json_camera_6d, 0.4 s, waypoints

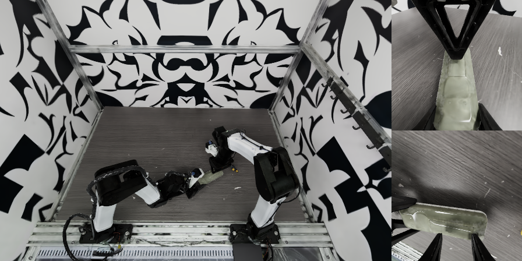R 101 191 882, -19 69 70, 84 -25 48, 35. L 25 246 881, 79 -8 61, 49 69 -53, 49. Camera 871, 1 -62 -78
{"right": {"position": [0.101, 0.191, 0.882], "rotation": [-0.504, -0.679, 0.534, 0.842, -0.247, 0.481], "gripper": 0.035}, "left": {"position": [0.025, 0.246, 0.881], "rotation": [0.377, -0.717, -0.586, 0.487, 0.692, -0.533], "gripper": 0.049}}

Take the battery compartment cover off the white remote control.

{"right": {"position": [0.100, 0.189, 0.880], "rotation": [-0.500, -0.687, 0.527, 0.843, -0.246, 0.479], "gripper": 0.035}, "left": {"position": [0.011, 0.265, 0.895], "rotation": [0.448, -0.725, -0.523, 0.488, 0.689, -0.537], "gripper": 0.038}}
